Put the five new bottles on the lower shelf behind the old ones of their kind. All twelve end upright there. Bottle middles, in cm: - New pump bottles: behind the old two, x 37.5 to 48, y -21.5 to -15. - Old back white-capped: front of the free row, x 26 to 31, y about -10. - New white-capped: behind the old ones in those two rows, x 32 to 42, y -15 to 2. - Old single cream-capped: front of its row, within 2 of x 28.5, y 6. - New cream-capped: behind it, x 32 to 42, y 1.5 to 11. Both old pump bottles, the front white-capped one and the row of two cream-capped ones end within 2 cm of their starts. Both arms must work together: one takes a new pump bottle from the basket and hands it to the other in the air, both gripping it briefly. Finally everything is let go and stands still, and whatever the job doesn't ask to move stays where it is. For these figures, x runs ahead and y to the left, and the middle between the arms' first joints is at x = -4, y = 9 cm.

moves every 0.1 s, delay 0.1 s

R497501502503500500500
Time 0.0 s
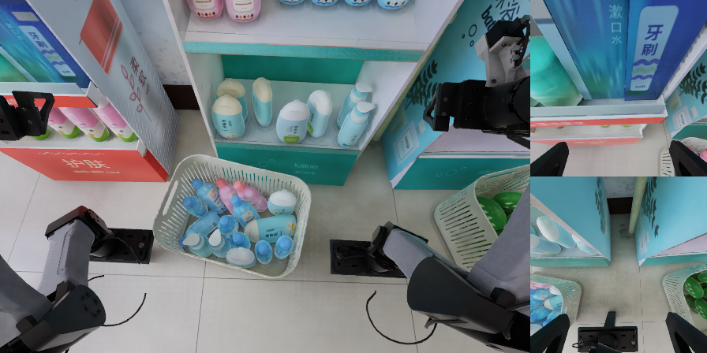C568 R581599319502588547600501492092 L398595329503553585600501496092

R493501504507500501500
R492502503509501499500
R492498502512502498500
R488496503516503497500
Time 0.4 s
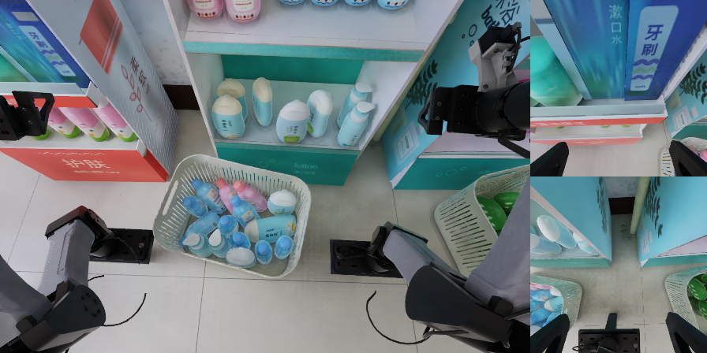C568 R580602319502587549600502493092 L398595329503553585600501496092

R484497504520504497500
R477498507523504498500
R475497510526506499500
R477495514526507500500
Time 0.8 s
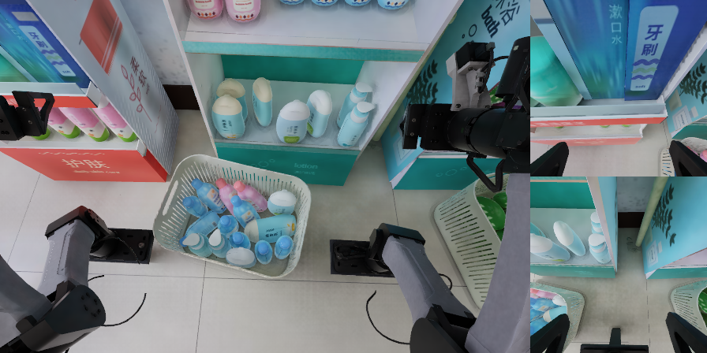C568 R571605318502579561600500497092 L398595329503553585600501496092

R481494517525510501500
R483492521525512503500
R481492522526512504500
R479492523526512504500
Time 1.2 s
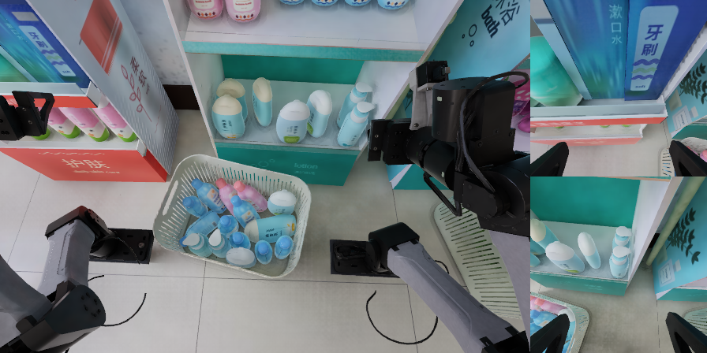C568 R558609321498567574600498504092 L398595329503553585600501496092

R478492524526512505500
R489488521521513505500
R487488521521511506493
R482489522521509506493
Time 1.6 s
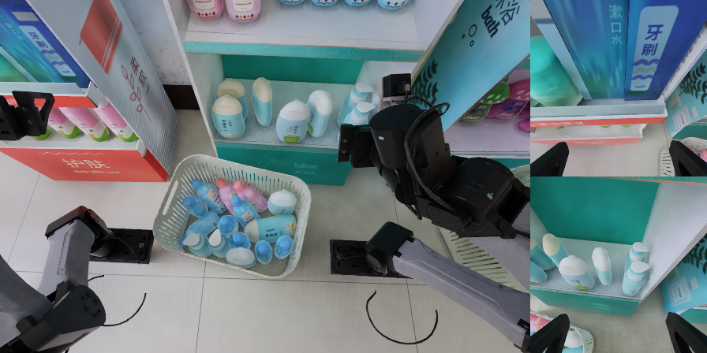C568 R549612325499553585600497503091 L398595329503553585600501496092

R471496522521504503488
R467497523521503502492
R467494524521503503489
R467491523522503504492
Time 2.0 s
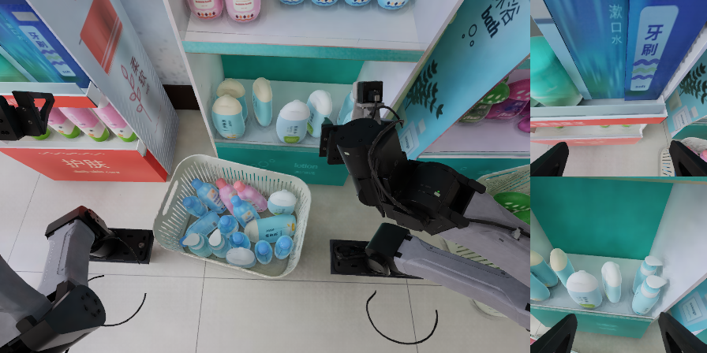C568 R540616331499541591600496503076 L398595329503553585600501496092

R468490523521502505489
R468490522521501505493
R470488521520501505490
R470487519520500505493
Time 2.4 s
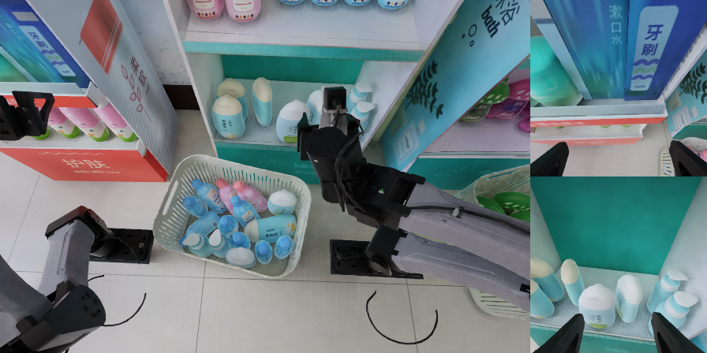C568 R529621337498528596600494504063 L398595329503553585600501496092

R471486519519500506495
R472485519519499507500
R468481520519498508500
R465479521519496508500
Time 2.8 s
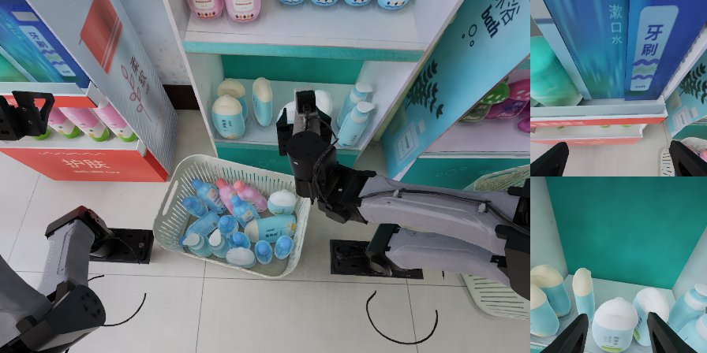C568 R519625344496517598599491506057 L398595329503553585600501496092

R474476515516496508500
R474474516515495508500
R473473517515495508500
R472479519514496506500
